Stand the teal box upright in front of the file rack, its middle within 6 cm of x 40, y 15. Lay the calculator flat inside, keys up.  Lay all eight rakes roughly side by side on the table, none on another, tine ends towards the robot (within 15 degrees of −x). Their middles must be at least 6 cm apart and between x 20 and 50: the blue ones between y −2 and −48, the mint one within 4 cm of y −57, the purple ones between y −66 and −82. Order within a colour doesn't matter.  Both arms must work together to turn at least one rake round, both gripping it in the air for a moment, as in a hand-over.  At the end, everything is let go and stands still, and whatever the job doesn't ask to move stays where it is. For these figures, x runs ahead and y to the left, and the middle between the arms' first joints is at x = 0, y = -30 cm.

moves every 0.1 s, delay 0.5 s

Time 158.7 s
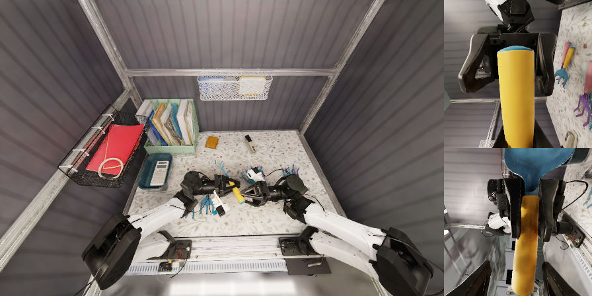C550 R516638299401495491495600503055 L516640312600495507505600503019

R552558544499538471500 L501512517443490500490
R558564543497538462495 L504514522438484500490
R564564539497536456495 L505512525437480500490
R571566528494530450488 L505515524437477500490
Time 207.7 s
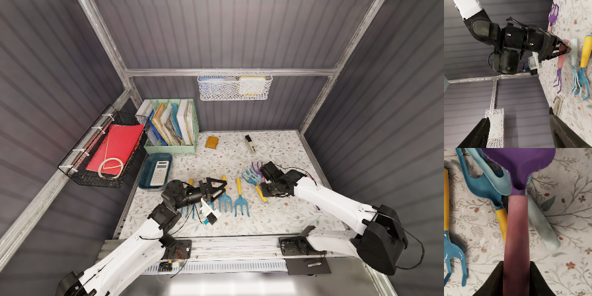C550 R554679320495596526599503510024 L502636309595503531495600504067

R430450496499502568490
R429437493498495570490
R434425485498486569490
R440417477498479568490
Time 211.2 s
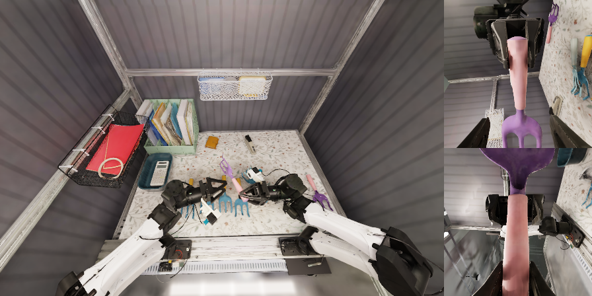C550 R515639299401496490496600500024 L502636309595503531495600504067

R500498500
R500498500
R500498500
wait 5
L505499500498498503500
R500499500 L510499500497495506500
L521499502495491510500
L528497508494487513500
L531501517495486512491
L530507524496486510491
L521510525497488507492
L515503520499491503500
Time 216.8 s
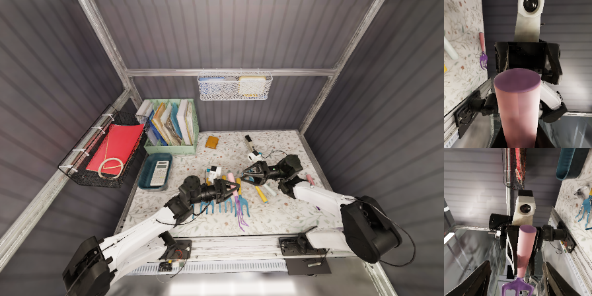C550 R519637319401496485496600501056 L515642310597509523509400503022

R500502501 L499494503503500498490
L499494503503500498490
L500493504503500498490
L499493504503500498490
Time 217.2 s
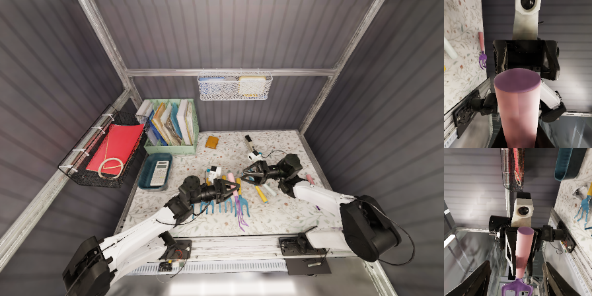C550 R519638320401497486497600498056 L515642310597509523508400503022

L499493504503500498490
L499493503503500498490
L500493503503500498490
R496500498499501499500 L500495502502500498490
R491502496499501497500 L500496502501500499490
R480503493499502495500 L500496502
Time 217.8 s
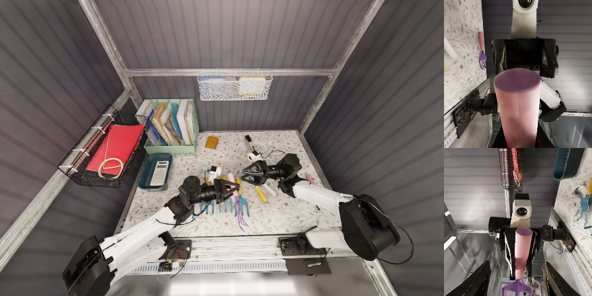C550 R519638321401497486497600497056 L515643310597509523508400504022

R470503490499502493500 L500496502
R463504491500503494500 L500496502
R463506494500504494500 L500496502
R470507499500505496500 L500496502
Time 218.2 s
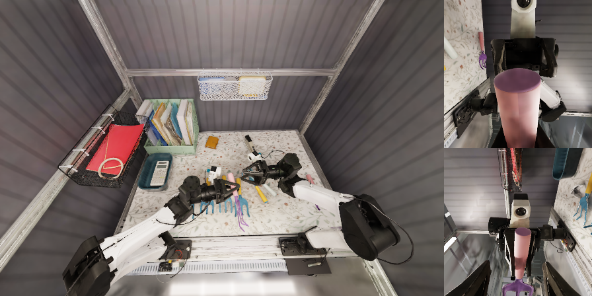C550 R519639321401498486499600494056 L515643310597509523508400504022

R476508503500505497500 L500496502
R486507505501504498500 L499496502
R491505504501503499500 L499496503
R495501502502502500460 L500496502
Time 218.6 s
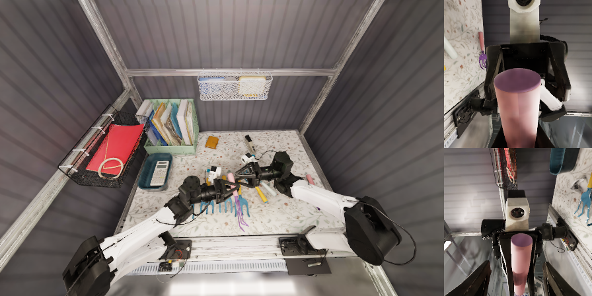C550 R508639316401503484504600493056 L515643310597509523508400504022

R495501500502501500460 L500496502
R495500499502501500470 L500496502
R495501499502501500483 L500496502
R495501499502501500484 L500496502
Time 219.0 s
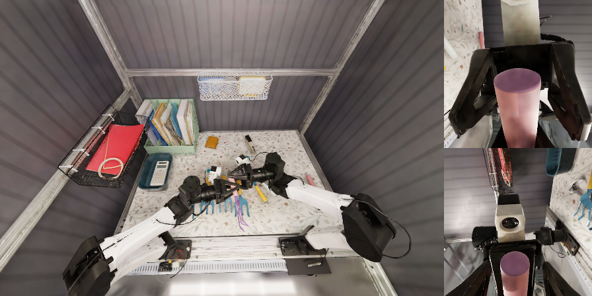C550 R504640317401505486507599491056 L515643310597509523508400504022

R494501499502501500484 L500495502
R495501499 L499496502502500499535
R495501499 L499496502502500499535
R502500500 L494495500502500499525
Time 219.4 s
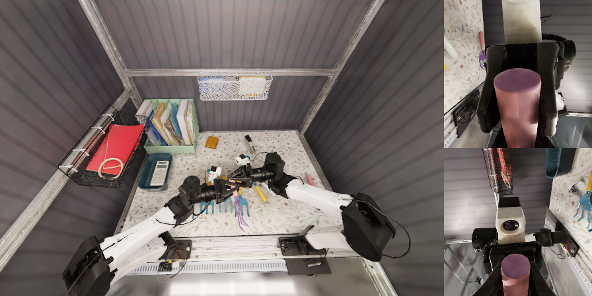C550 R504640317401506487507599492024 L515643310597509523509400504022

R509500501 L489495499
R526501506503503499490 L478495496
R541501509504505498490 L469497493
R553509519507513493490 L472500492
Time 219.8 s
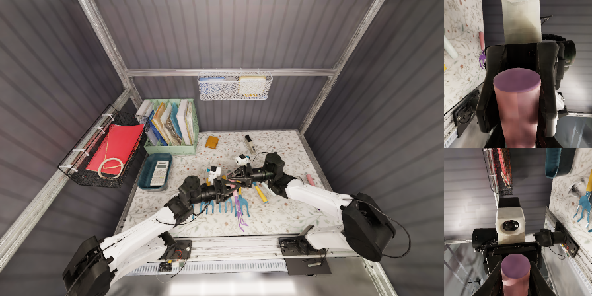C550 R504641317401506487507599492024 L515643310597509523509400504055

R556520526510518487490 L478502492
R558535534511524479490 L488506493499503502500
R560545540510528472490 L493508495499503502500
R564548540510527466490 L493506495
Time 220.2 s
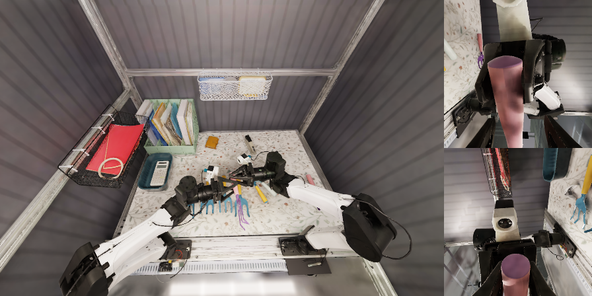C550 R512640323400508495508599493024 L508640310596506526506400502055

R568545539511525461490 L491504496
R574545532509519457490 L490501496507501502500
R578547526505515453490 L491501496514501504500
R583549517498509451490 L494502497529502508500
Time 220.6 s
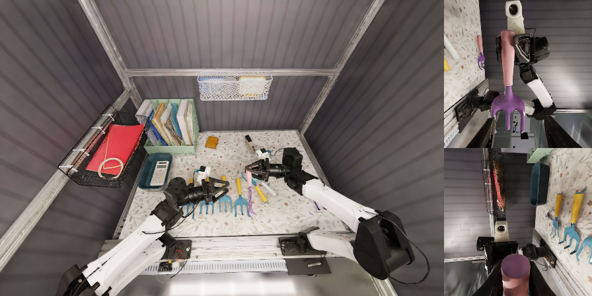C550 R528646333404521519521598497024 L504640309597507525506400503055

R585551509493504449490 L496503499542502511500
R588549499487497449490 L499504501554502514500
R589546490482492450490 L499503502562502516500
R589542481476486453490 L500502502567502517500
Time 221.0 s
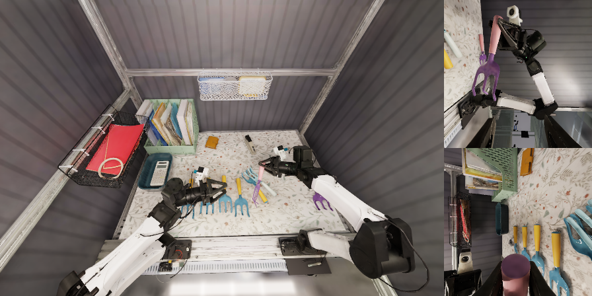C550 R550657347426550545555584496024 L501640308597507524507400498055

R588539474471482455490 L500501503569501518500
R573542471471482463490 L500501504570501518500
R558545470473483470490 L500501504571500518500
R535550473480487481490 L501500504571501519510
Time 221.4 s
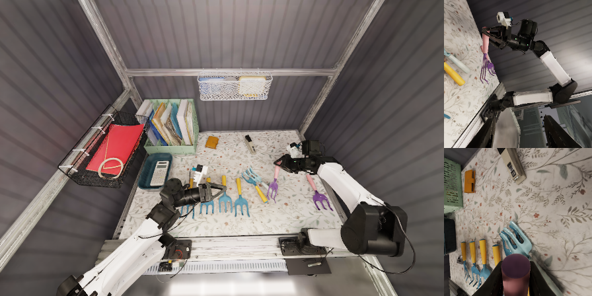C550 R580671353465584541589544486024 L501639308597507525519416450055

R520551480487491489490 L501500503571501519510
R509547485492494494490 L501499504572501519508
R504543490495496496490 L501499504572501520500
R503532494497497497490 L501499504572501520500
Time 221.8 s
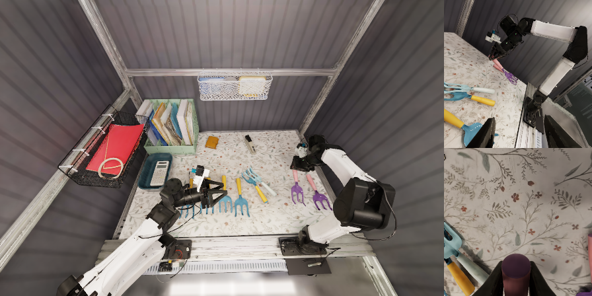C550 R602683349493598516599508492024 L500638310596506528528467410057

R502524495498498498490 L501499504571501520500
R501517495 L501498504570501520500
R500514493497499499490 L501498503569501520500
R500514490496499499490 L501498503564500519500
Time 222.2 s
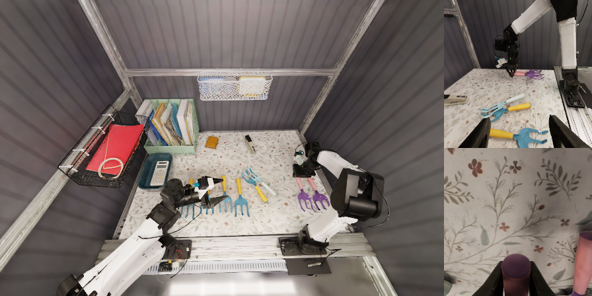C550 R605695345497600508600503497024 L501637310596505529526527407067

R499516489496499499490 L501498503559500517500
R499516488495499499517 L501498503547500514500
R499515487495499499517 L500498503537500511500
R499505488495499499514 L500499502525500507500
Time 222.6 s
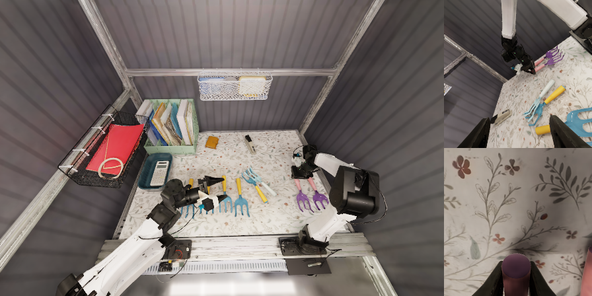C550 R606698348499599511600502498024 L502637309595505530511586451067

R499497487495499499500 L500499502517500504500
R498479488495499500500 L501499502510500502500
R498462489496499499500 L501500501505499501500
R487451487499493500500
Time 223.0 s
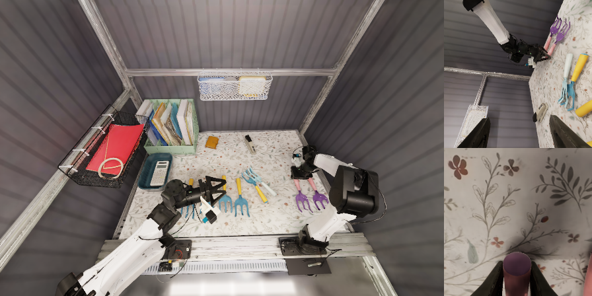C550 R606700348499599511600501498040 L502637309595504531499599490067

R475450481501488500500
R451465467503477502500
R431479460505467503500
R420493451507460505500
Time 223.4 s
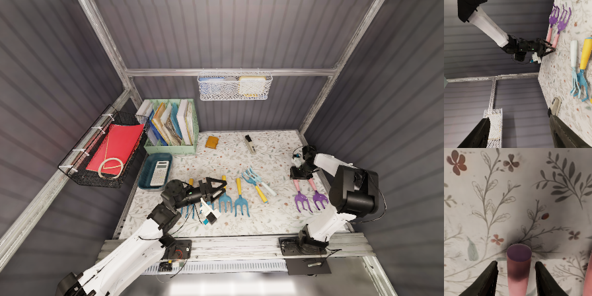C550 R606696347498600510600502498040 L502636309595504531495600503067

R419499450509458506500
R433505458509463506500
R445509468509469505500
R465515481506480504500
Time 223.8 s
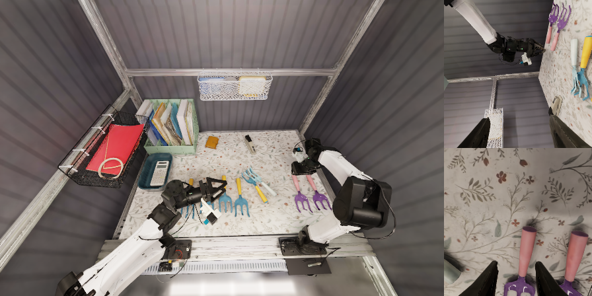C550 R593681341496598519598500521040 L502636309595504532495600503067

R479519488503487503500
R490515495502493502500
R493511496501496501500
R494507496501497501500
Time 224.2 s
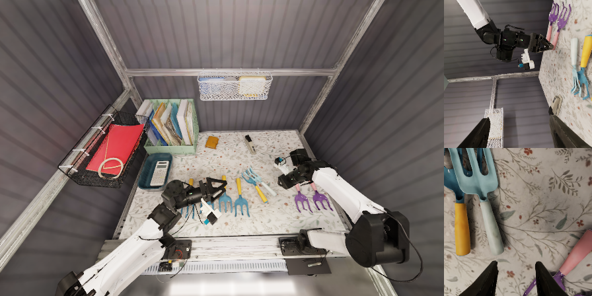C550 R573681328483596524583501555040 L502636309595504532495600504067

R494507494500497501500
R495507493499497501500
R496506492498497501500
R496506492498497501500
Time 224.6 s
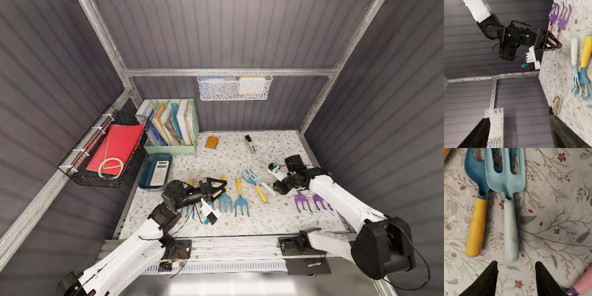C550 R570684328481595525580500560040 L502636309595503532495600504067

R496506492498497501500
R496506492498498501500
R496506492
R496506492
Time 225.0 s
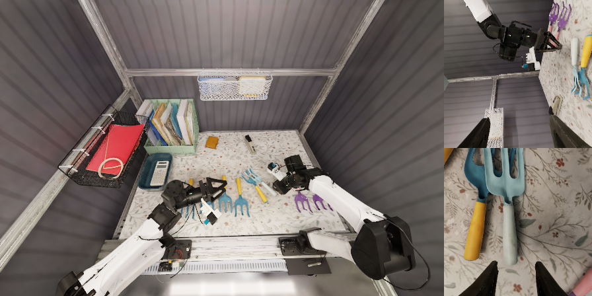C550 R570685328480594527580499560040 L502636309595503532495600504067

R496506492
R496506492
R496505492
R497503495
R499501497
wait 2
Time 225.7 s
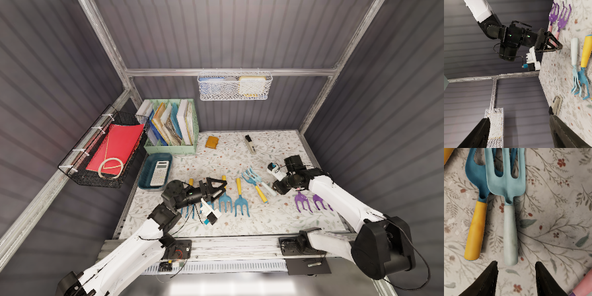C550 R570685328480595526579500561040 L502636309595503532495600504067

hold
hold
hold
hold
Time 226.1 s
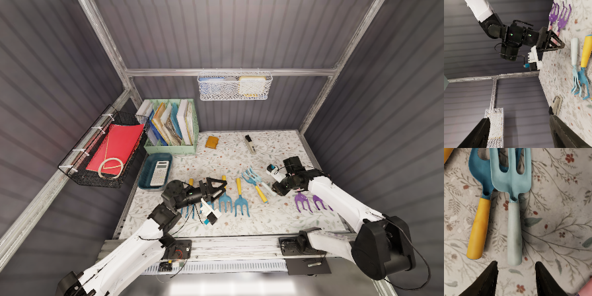C550 R569686326479595525579501562040 L502636309595503532495600504067

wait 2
R499504501
R498508501
R496518502500498500510
R494526503500498500510
R494530504500498500505
R495530505
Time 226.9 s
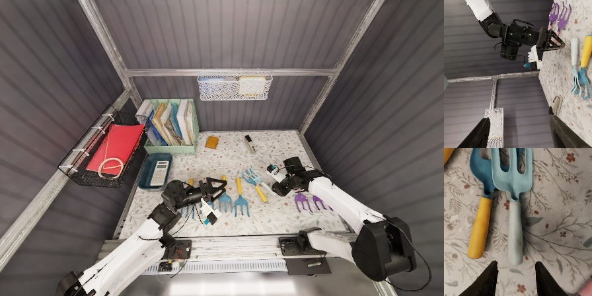C550 R569686326479595525579501562040 L502636309595503532495600504067

R496522507
R497516508
R497511507
R498510506
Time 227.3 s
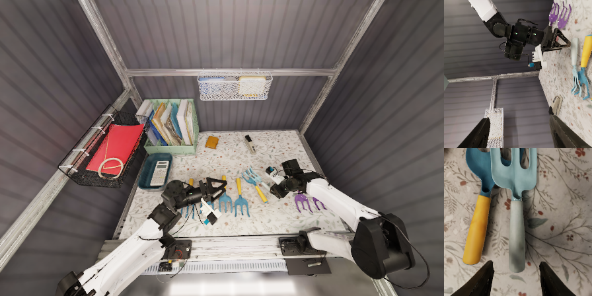C550 R568694325479595523578502563050 L502636309595503532495600504067

R499510503
R499510502
R499509501500500500460
R500508501499500500460
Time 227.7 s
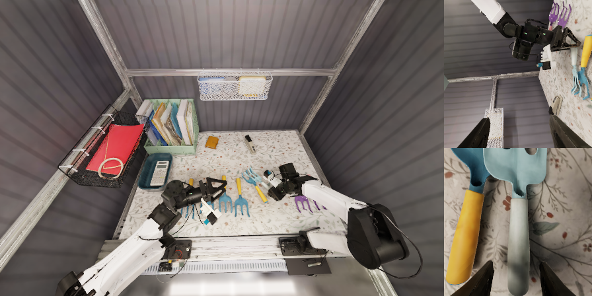C550 R568699326478595524577501563050 L502636309595503532495600504067

R500507500499500499477
R500506500499500499484
R500500500499500499484
R500494500499500499484
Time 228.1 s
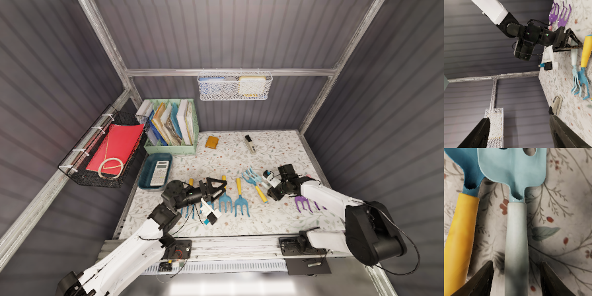C550 R567701327478594526577501563027 L502636309595503532495600504067

R501478500
R501463499
R500448501500500501490
R498442501500501502490
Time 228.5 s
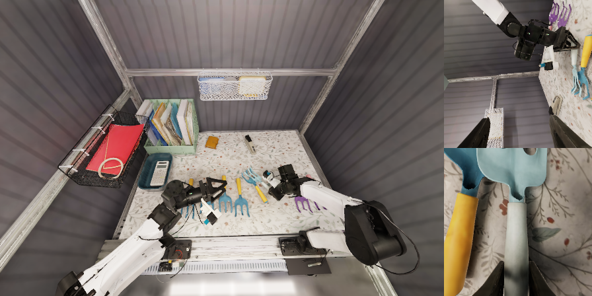C550 R567701327478594526577501563024 L502636309595503532495600504067

R487448496500506511490
R476455493500511520490
R457461490499517535490
R442460493498522548490
R432458490493520557490
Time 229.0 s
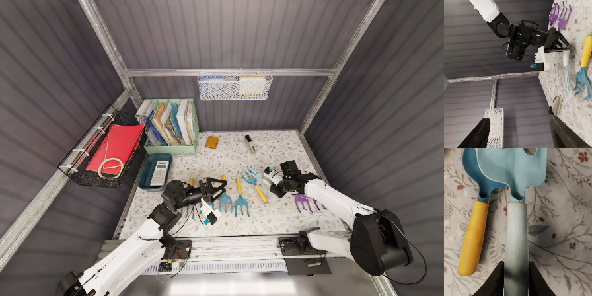C550 R567688328477593528577500564024 L502636309595503532495600504067

R428453489489517562490
R428442485483510564490
R429434480479503565490
R435429472474494561490
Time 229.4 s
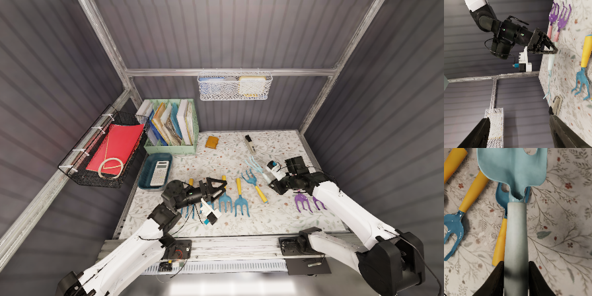C550 R557675326458584535582519554024 L502636309595503532495600504067

R440427465472486557490
R450428461472480548490
R459432459474476541490
R472442467480478531490
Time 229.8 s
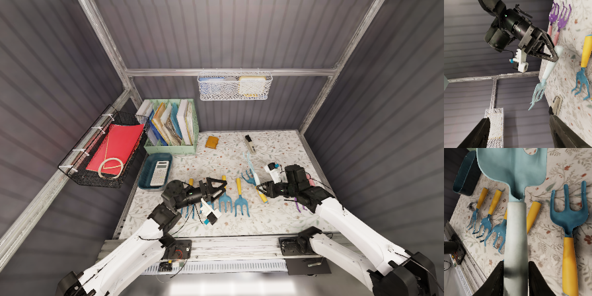C550 R534664317418549530557575533024 L502636309595503532495600504067

R481452473486481523490
R490463483493488516490
R494472489497493512490
R497481495500497508490
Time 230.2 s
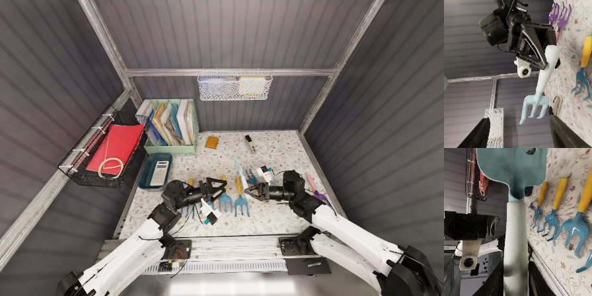C550 R520651306402517508518597513024 L502636309595503532495600504067

R498487499501499505490
R499490502502500504490
R499492503503500503490
R499493503503501503490
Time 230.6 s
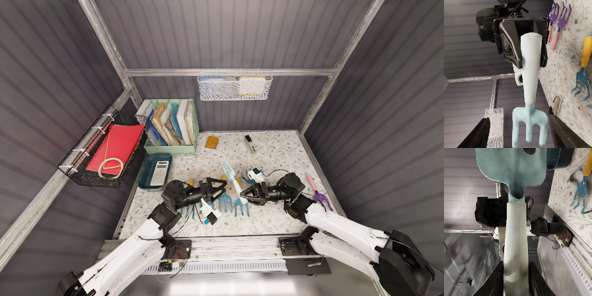C550 R515641298400499490500600499024 L502636309595503532495600504067

R499493504503501503490
R499493504503502503490
R499494504503502503490
R499494505503502502490
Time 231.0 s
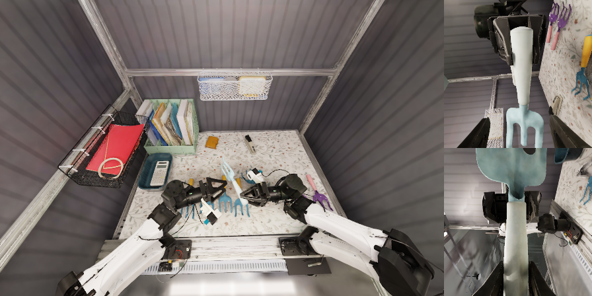C550 R515640298401498489498600498024 L502636309595503532495600504067

R499494505503502502490
R498494505503502502490
R498494505503502502490
R498494505503502502490
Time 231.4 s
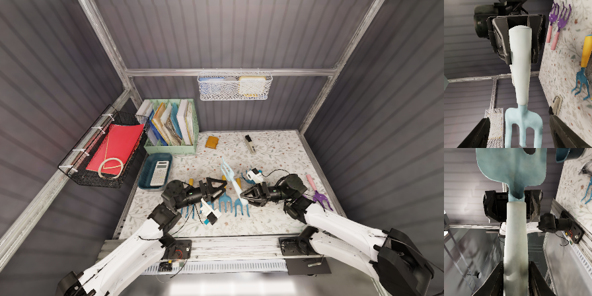C550 R515640297401497488497600498024 L502636309595503532495600504067

R499496503502501502490 L504501499499498503500
R499497502501501501490 L509501497497495505500
R500497502 L519502497495489509500
R500497502 L525499501495483512500
R500497502 L528499512496481511491
R500497502 L526504525496480509491
R500497502 L518508530497483506492
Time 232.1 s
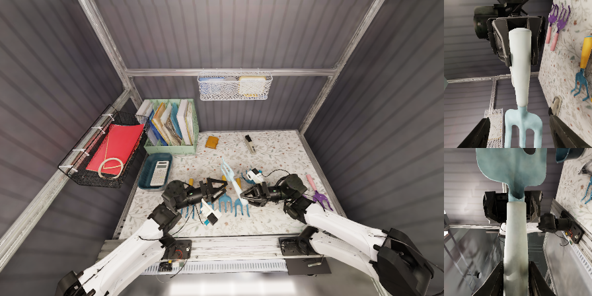C550 R515640297401497488498600498024 L504638307595506530493600502067

R500497502 L512502527499487502500
R500497502 L505488517502492497500
R500496502 L503482512503494496500
R500496501 L502482509503496495460
